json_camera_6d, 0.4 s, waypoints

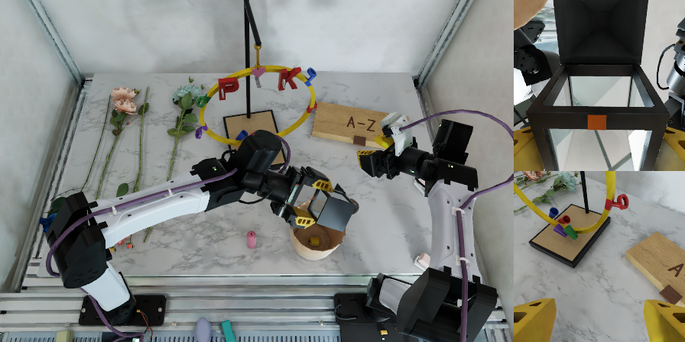R 263 -55 860, -59 -32 74, 75 -55 35, 58. L 132 67 765, 91 34 25, 40 -89 -24, 61. Camera 950, 1 -50 -87
{"right": {"position": [0.263, -0.055, 0.860], "rotation": [-0.296, -0.766, -0.571, 0.753, -0.554, 0.355], "gripper": 0.058}, "left": {"position": [0.132, 0.067, 0.765], "rotation": [-0.145, -0.318, 0.937, 0.396, -0.886, -0.239], "gripper": 0.061}}

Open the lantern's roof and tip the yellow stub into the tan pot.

{"right": {"position": [0.263, -0.055, 0.860], "rotation": [-0.296, -0.766, -0.571, 0.753, -0.555, 0.354], "gripper": 0.059}, "left": {"position": [0.131, 0.068, 0.760], "rotation": [0.030, -0.690, 0.723, 0.306, -0.682, -0.664], "gripper": 0.021}}
